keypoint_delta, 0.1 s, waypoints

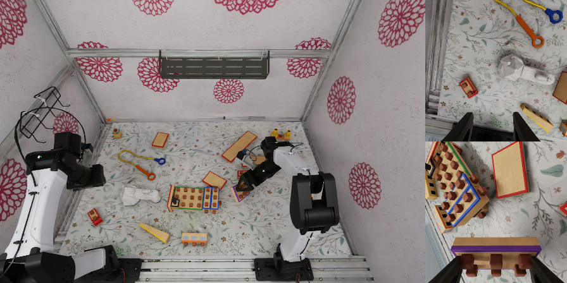R 113 786 415, -61 79 -9, 57 52 64, 77. L -416 666 366, -6 95 29, 98 0 20, 45. Camera 890, -1 77 63, 100 1 0

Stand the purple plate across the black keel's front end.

R503491491499495539433445505 L501499501502501500494501497
